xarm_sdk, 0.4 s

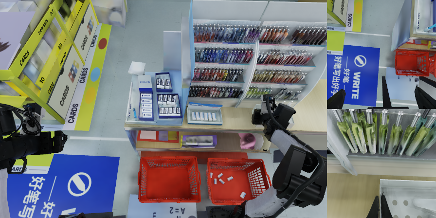R 462 -501 84, 79 -10 -60, -8 -100 6, 2. L 273 356 307, 49 -1 -87, 0 -100 1, 92. Camera 47 -8 871, 49 -3 -87, -5 -100 0
right.set_servo_cartesian([461.6, -501.1, 84.1, 174.4, -52.8, -0.1])
right.set_gripper_position(17)
left.set_servo_cartesian([273.1, 356.3, 307.4, 179.3, -29.4, 0.3])
left.set_gripper_position(850)

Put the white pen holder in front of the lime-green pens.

right.set_servo_cartesian([466.9, -460.8, 79.5, 176.2, -52.4, -1.4])
right.set_gripper_position(3)
left.set_servo_cartesian([273.1, 356.2, 307.6, 179.3, -29.4, 0.3])
